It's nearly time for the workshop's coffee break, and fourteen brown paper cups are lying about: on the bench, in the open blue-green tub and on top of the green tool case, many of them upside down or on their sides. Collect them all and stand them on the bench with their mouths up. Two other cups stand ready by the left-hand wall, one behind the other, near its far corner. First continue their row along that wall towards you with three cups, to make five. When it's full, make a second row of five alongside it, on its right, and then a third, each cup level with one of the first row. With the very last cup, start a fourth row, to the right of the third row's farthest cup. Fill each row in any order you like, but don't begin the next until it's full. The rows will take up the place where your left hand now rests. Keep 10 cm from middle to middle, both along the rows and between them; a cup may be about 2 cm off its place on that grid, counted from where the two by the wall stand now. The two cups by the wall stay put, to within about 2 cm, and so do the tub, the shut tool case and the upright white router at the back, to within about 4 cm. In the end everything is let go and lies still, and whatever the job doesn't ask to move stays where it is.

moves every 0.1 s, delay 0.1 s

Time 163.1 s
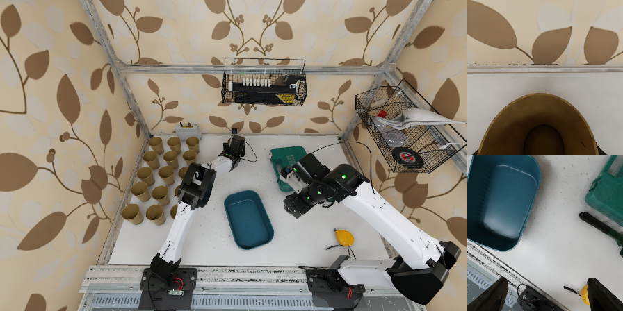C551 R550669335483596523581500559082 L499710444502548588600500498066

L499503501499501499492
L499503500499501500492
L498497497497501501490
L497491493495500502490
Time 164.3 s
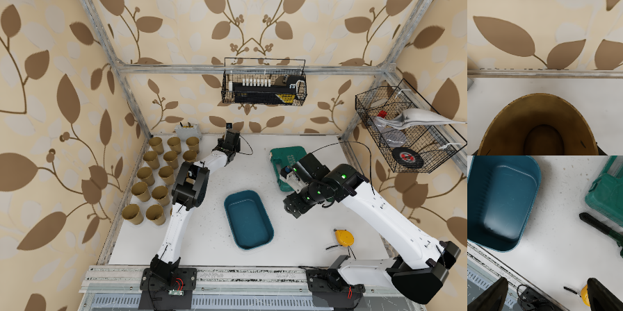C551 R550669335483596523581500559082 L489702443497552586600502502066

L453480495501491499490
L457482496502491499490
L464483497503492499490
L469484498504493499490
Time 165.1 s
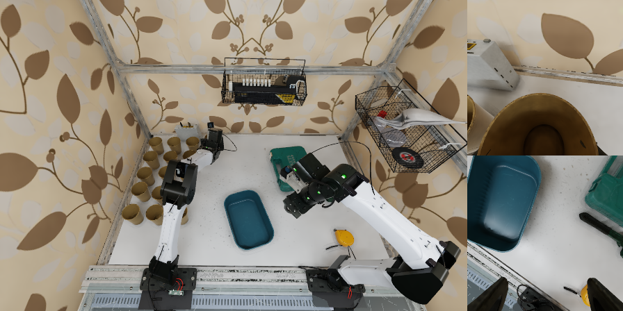C551 R550669335483596523581500559082 L468703444486553584599502515066

L496480496504497499490
L496481496503497499490
L496481495503497499490
L496481495503498499490
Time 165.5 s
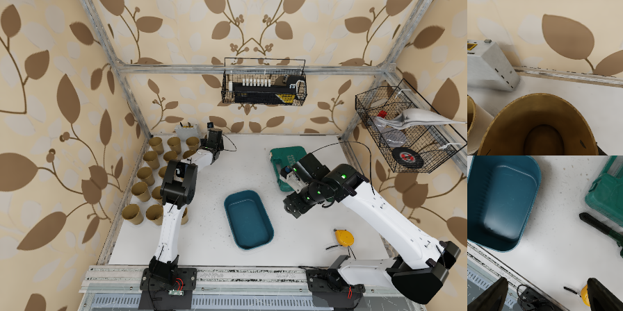C551 R550669335483596523581500559082 L468703445486553584599502515066

L497482496503498499490
L498485498503498499490
L499492499
hold
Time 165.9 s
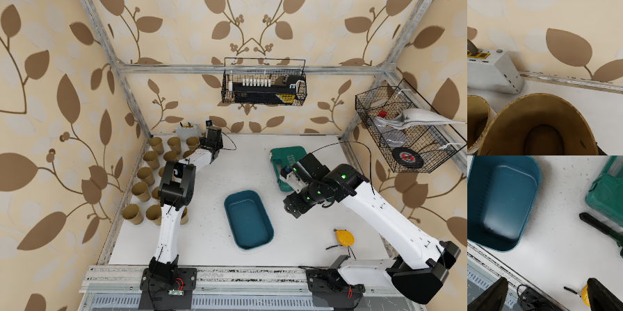C551 R550669335483596523581500559082 L467698444485550585599501517066

L501506499
L501505499
L501504500
L501504500
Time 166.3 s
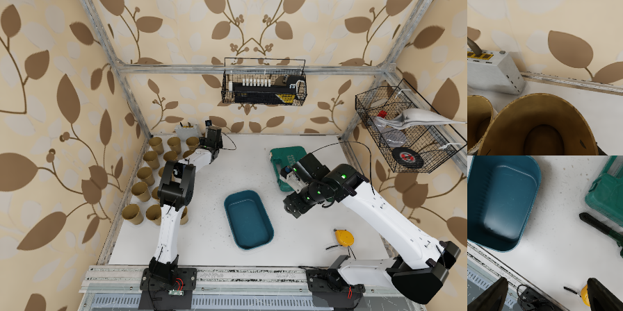C551 R550669335483596523581500559082 L467698444484550585598500518066

L501504500
L501503500
L500503500
L500503500
L500503500
L501503500
L501503500
L501503500
L500503500
L500503500
L500503500
L502511503502501503490
L503519506505501505490
L503532505505501506490
L502543502502501507490
L503541500500501505490
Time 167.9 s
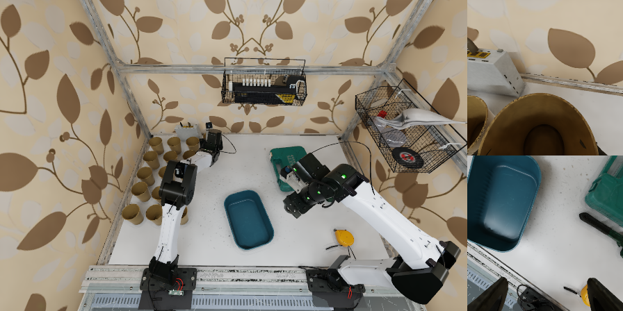C551 R550669335483596523581500559082 L466703444483546587598502518066

L503531500500501504490
L503517501
L502512500
L502513499499500502518
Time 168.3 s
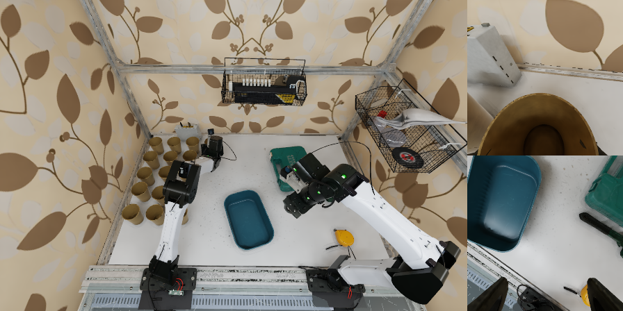C551 R550669335483596523581500559082 L467711444483546587598504517066

L501513498498500502518
L501513498498500502514
L501511498
L502511498
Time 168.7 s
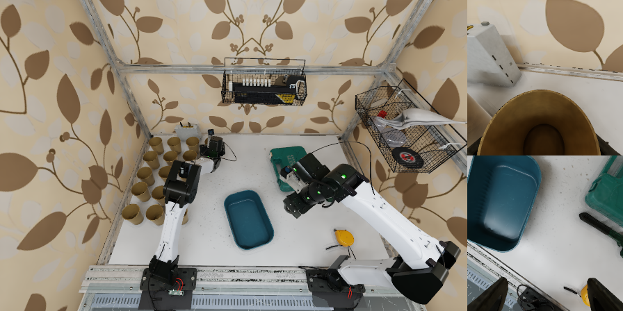C551 R550669335483596523581500559082 L467711444483545588598504517082

L502511498
L503502495497500501500
L503491492496500500500
L503478487497499499500
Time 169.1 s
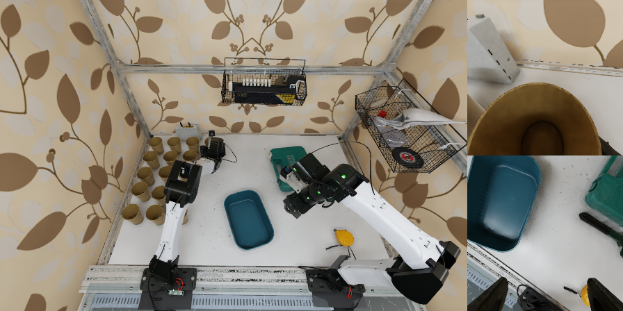C551 R550669335483596523581500559082 L467714444483546587598506517083

L503466482497499499500
L503449478
L505435478503499497500
L499433477503500496500
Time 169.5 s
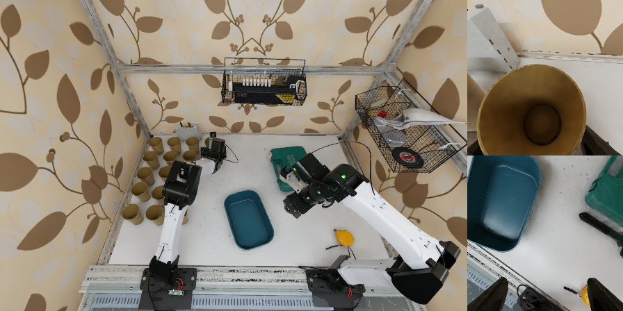C551 R550669335483596523581500559082 L469711438482551584598509516083

L492440476502500495500
L484450475500500495500
L482457474499501495500
L478461475499501495500
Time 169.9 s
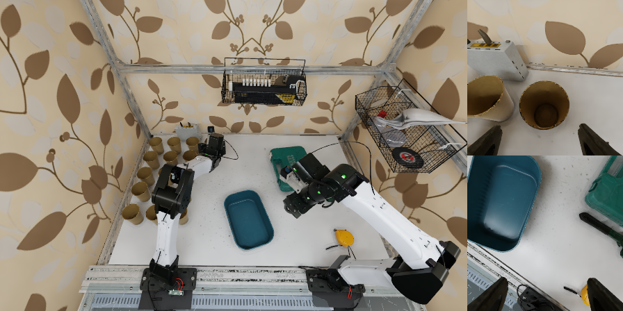C551 R550669335483596523581500559082 L468696431484550585599506515083

L475462477499500495500
L476464481500500495500
L478466483501500495500
L482472487501500496500
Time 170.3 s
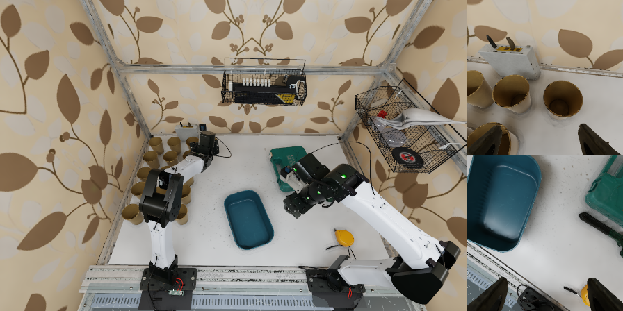C551 R550669335483596523581500559082 L460688425484551585599504516083

L486476490501499497500
L492481493501500497500
L496484494
L496484495502500497500
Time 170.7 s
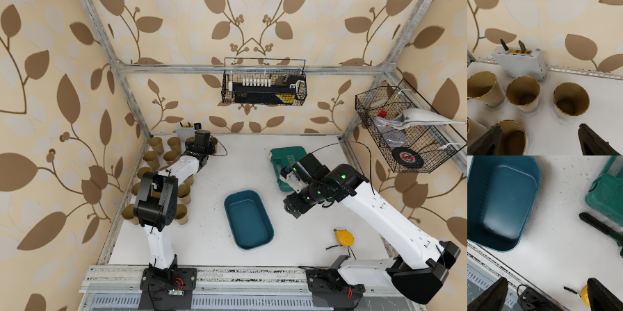C551 R550669335483596523581500559082 L457685424483551584598503518083

L497483495502500497500
L497482496502500497500
L497483497502500497500
L498488499
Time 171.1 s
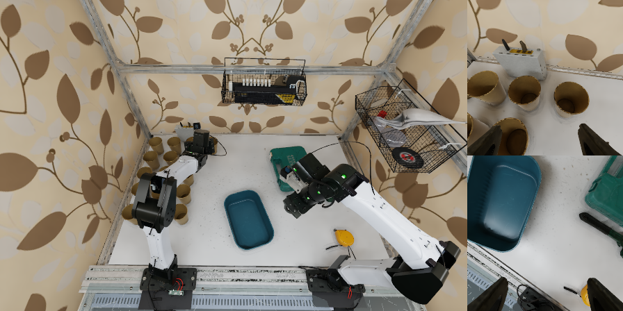C551 R550669335483596523581500559082 L456683422484551584598502517083

L500496500
hold
L501501501
L501500502
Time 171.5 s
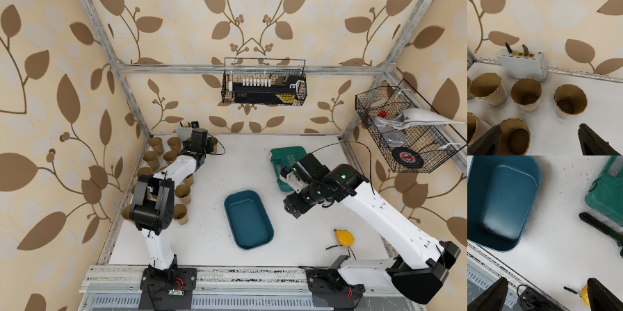C551 R550669335483596523581500559082 L455681422485551585598501518083

L501499502
L501499502
L501499502
L501499502
L501499502
hold
L500502501
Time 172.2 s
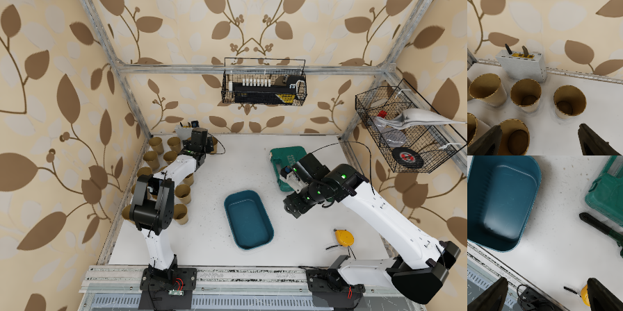C551 R550669335483596523581500559082 L456680422485551585598500517083

L500503500
L500503500
L500503500
L500503500
L500503500
L500503500
L500503500
L499503500
L499502500
hold
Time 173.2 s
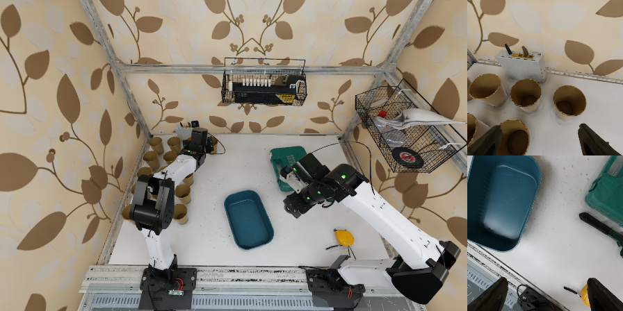C551 R550669335483596523581500559082 L456680422485551585598500517083

hold
hold
hold
hold
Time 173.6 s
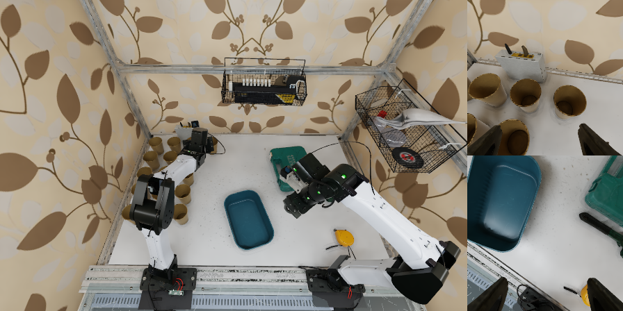C551 R550669335483596523581500559082 L456680422485551585598500517083

hold
hold
hold
hold
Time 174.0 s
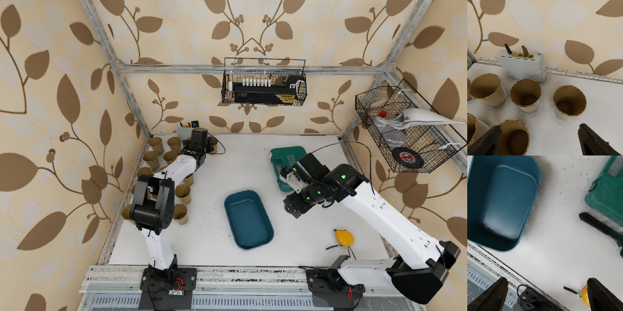C551 R550669335483596523581500559082 L456680422485551585598500517083

done
